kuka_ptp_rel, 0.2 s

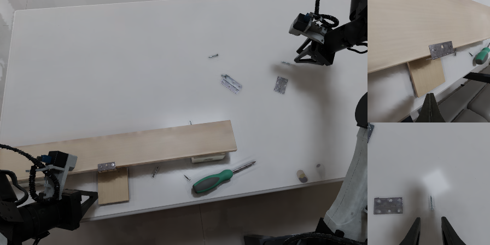R joints -22 147 134 -70 -27 -81, 511 -371 58, 27 39 -88, 87 -50 5, 29. L joints 30 68 26 -49 41 37, 177 223 57, 32 -58 -75, -22 -81 54, 0. Camera 97 58 641, 37 -10 -92, -12 -99 5

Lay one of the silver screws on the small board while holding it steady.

R: PTP_REL {A1 0.26, A2 1.32, A3 1.14, A4 -0.47, A5 -0.11, A6 -0.09}
R: GRIP(28.2)
